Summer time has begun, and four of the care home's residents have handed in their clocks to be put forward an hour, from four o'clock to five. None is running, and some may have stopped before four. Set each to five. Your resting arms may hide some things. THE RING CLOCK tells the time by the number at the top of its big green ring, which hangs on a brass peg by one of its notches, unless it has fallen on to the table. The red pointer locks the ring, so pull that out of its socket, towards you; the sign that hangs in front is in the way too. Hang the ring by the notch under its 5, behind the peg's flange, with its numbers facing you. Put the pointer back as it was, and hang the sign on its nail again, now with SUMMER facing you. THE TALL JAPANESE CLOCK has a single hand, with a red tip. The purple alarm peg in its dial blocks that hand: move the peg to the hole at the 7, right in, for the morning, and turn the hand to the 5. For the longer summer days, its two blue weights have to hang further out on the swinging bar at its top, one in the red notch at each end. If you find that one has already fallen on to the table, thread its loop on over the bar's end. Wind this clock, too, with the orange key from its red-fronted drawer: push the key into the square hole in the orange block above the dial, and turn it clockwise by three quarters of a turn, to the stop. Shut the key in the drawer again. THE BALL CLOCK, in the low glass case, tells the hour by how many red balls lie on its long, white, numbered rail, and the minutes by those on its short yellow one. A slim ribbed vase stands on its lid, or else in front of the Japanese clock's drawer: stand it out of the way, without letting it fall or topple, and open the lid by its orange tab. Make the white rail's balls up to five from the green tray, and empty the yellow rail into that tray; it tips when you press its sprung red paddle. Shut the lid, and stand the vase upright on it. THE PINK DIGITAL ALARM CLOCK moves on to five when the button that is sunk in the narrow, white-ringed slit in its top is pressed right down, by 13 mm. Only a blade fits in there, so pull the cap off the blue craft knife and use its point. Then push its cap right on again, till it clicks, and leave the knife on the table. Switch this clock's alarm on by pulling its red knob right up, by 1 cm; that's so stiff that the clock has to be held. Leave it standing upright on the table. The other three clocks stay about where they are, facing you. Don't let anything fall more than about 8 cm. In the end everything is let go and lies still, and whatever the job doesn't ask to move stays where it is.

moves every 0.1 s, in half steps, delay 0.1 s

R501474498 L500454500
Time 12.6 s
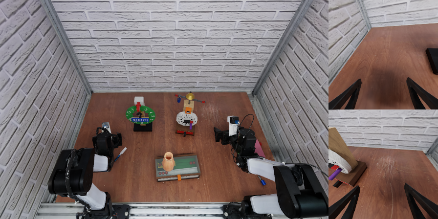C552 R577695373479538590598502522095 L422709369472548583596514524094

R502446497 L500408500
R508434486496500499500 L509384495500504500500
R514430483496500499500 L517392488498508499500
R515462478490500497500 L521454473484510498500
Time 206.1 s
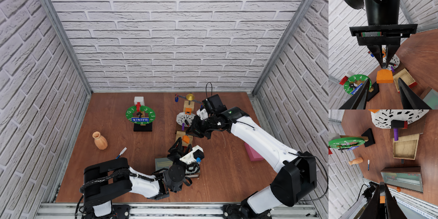C552 R526675351439578515575563479010 L524674341527501596574564479059

L508504516
L506504518
L506506518
L504504514
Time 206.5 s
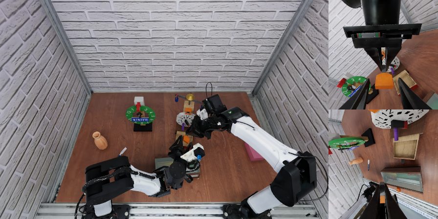C552 R526675351439578515575563479010 L525674343527501596574564478059

L502504507
L500504503
hold
hold
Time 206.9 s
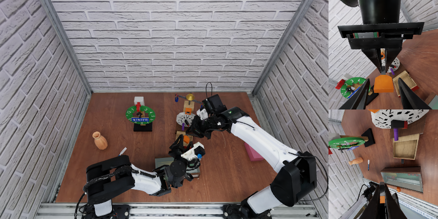C552 R526675351439578515575563479010 L526674344527502596574564478059

hold
hold
hold
L500500500500500500492
L500500500500500500492
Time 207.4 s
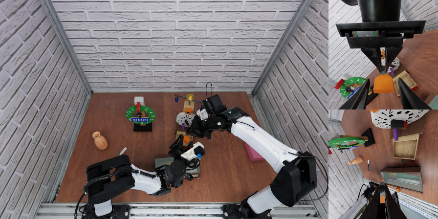C552 R526675351439578515575563479010 L525674344527502596574563478055

L500500500500500500484
L500500500500500500484
L500500500500500500484
L500500500500500500484
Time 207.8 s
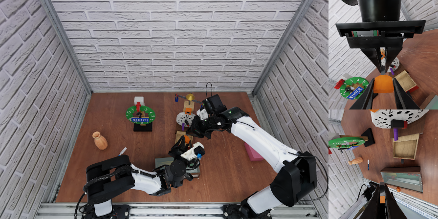C552 R526675351439578515575563479010 L525674344527502596574563478034

L500500500500500500484
L500500500500500500484
L500500500500500500492
L500500500500500500492
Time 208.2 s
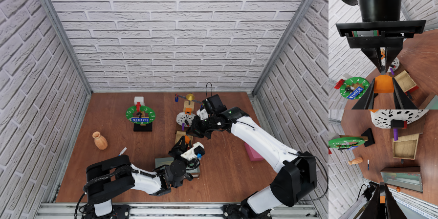C552 R526675351439578515575563479010 L525674344527502596574563477033

L500500500500500500492
hold
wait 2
R499500502500500500517
R499500502500500500517
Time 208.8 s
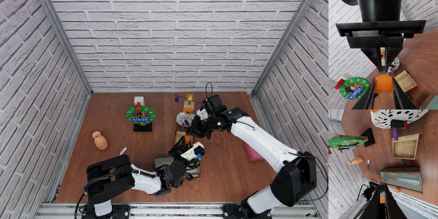C552 R526675351439578515575563479014 L525674344527502596574563477033

R499500502500500500512
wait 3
R510486497
R522472495
R530458491
